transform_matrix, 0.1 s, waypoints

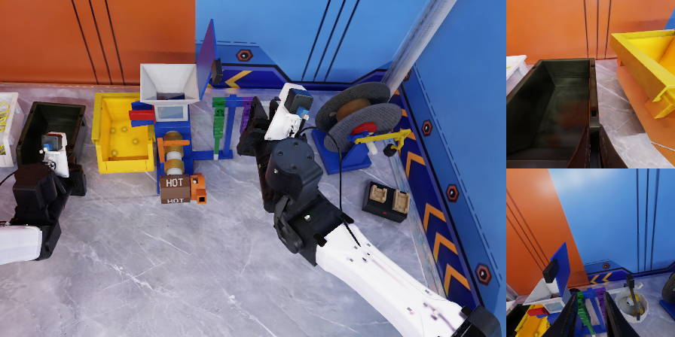R 427 -126 341, 100 4 -2, 3 -97 -25, 31. L 489 270 68, 93 -6 -36, -8 -100 -3, 10. Camera 6 2 847, 50 -16 -85, -9 -99 14
right matrix: 0.031 0.031 0.999 0.427 -0.250 -0.967 0.037 -0.126 0.968 -0.251 -0.023 0.341; gripper: 0.031
left matrix: 0.352 -0.076 0.933 0.489 -0.052 -0.997 -0.061 0.270 0.934 -0.027 -0.355 0.068; gripper: 0.010

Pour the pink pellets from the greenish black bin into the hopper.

right matrix: 0.027 0.030 0.999 0.427 -0.239 -0.970 0.036 -0.126 0.971 -0.239 -0.019 0.342
left matrix: 0.373 -0.070 0.925 0.487 -0.049 -0.997 -0.056 0.270 0.927 -0.025 -0.375 0.056; gripper: 0.000
